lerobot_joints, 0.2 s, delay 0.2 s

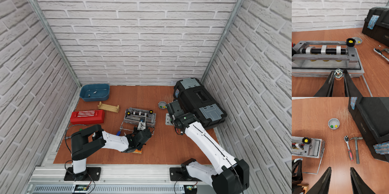R joints 25 65 56 -50 17 26, 278 -228 188, 57 -5 -82, -9 -100 0, 41. L joints -67 112 51 27 -51 -28, 294 -50 92, 92 -18 -35, -19 -98 -1, 16. Camera -123 -59 886, 64 0 -77, 0 -100 1
{"right_j1.pos": 25.2, "right_j2.pos": 64.9, "right_j3.pos": 55.9, "right_j4.pos": -49.6, "right_j5.pos": 17.0, "right_j6.pos": 25.5, "right_grip.pos": 47, "left_j1.pos": -67.3, "left_j2.pos": 111.7, "left_j3.pos": 51.4, "left_j4.pos": 26.6, "left_j5.pos": -51.1, "left_j6.pos": -28.1, "left_grip.pos": 18}

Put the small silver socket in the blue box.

{"right_j1.pos": 25.2, "right_j2.pos": 64.9, "right_j3.pos": 55.9, "right_j4.pos": -49.6, "right_j5.pos": 17.0, "right_j6.pos": 25.5, "right_grip.pos": 47, "left_j1.pos": -67.5, "left_j2.pos": 110.0, "left_j3.pos": 49.9, "left_j4.pos": 27.1, "left_j5.pos": -51.1, "left_j6.pos": -27.9, "left_grip.pos": 12}
